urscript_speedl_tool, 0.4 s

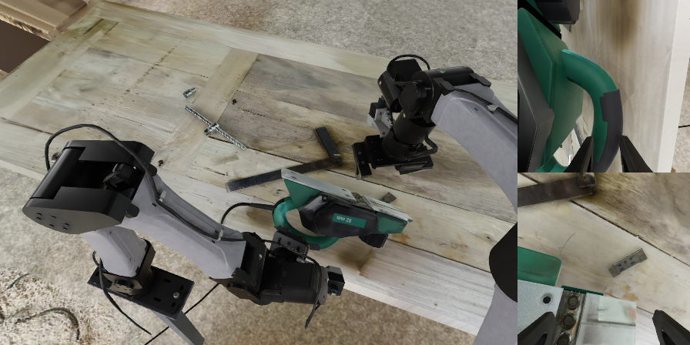R 250 556 402, -2 99 13, 99 0 12, 92. L 81 655 281, 44 63 65, -25 78 -58, 27. Camera 705, 0 81 58, 100 0 0

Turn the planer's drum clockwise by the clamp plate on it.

speedl(in_tool([-0.007, -0.003, 0.002, 0.00, 0.00, 0.01]), a=5) # right
rq_move(0) # right
speedl(in_tool([0.003, 0.010, 0.006, 0.00, 0.00, -0.02]), a=5) # left
rq_move(182) # left
